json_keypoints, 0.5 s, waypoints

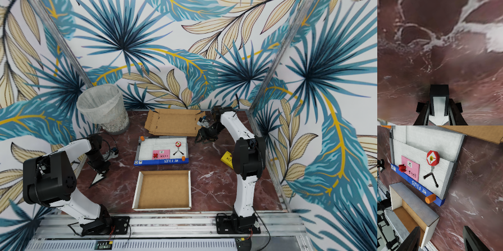R 380 -140 126, -14 60 -79, 26 -75 -61, 55. L 248 406 19, -17 10 -98, -50 -87 0, 22. Camera -38 -64 798, 62 -1 -78, -1 -100 1
{"right": {"points": [396.3, -211.7, 221.2, 370.2, -112.0, 149.2, 389.3, -167.9, 103.6]}, "left": {"points": [268.5, 393.6, 136.5, 237.9, 387.6, 18.8, 258.9, 423.9, 18.9]}}

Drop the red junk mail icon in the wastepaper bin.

{"right": {"points": [395.9, -211.7, 221.4, 369.9, -111.8, 149.5, 389.1, -168.2, 103.6]}, "left": {"points": [268.6, 392.6, 136.2, 237.3, 386.6, 18.7, 258.3, 423.0, 18.7]}}
